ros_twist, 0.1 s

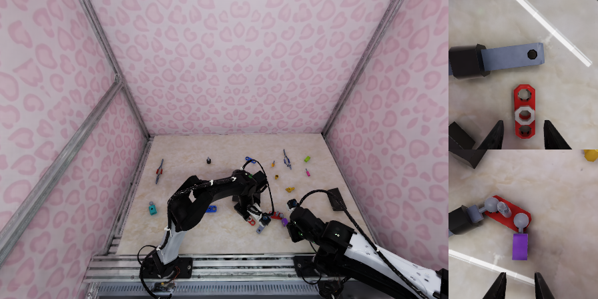R 141 -211 58, 48 16 -86, 31 -95 0, 28. L 194 -38 37, -20 -17 -96, -65 76 1, 41. Camera -133 67 872, 66 0 -75, -1 -100 -1

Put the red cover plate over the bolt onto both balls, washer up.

right_twist: {linear: {x: 0.000, y: 0.000, z: 0.000}, angular: {x: 0.00, y: 0.00, z: 0.00}}
right_gripper: {position: 0.027}
left_twist: {linear: {x: -0.004, y: -0.008, z: -0.029}, angular: {x: 0.00, y: 0.00, z: 0.00}}
left_gripper: {position: 0.042}
